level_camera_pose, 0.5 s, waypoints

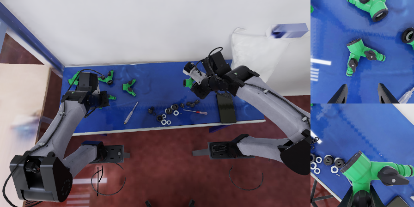R 176 651 293, -30 91 27, 68 0 74, 22. L -260 715 257, -5 94 33, 98 -2 21, 47. Camera 802, 0 95 32, 100 0 0
R544663323470591527568500574022 L435679314495594533598498521047

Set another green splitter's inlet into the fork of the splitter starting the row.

R544663324470591527568500573000 L429682313503591541600500494047
